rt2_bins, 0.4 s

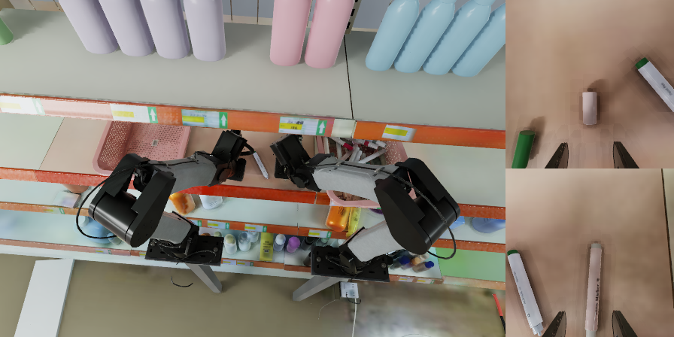R 275 -47 59, 60 8 -80, 5 -100 -6, 40. L 265 126 33, 52 -9 -85, -15 -99 1, 39. Camera -180 34 844, 48 3 -88, 9 -100 1

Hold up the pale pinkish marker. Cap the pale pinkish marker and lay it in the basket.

0 135 128 121 128 127 123 147 128 128 128 128 128 128 149
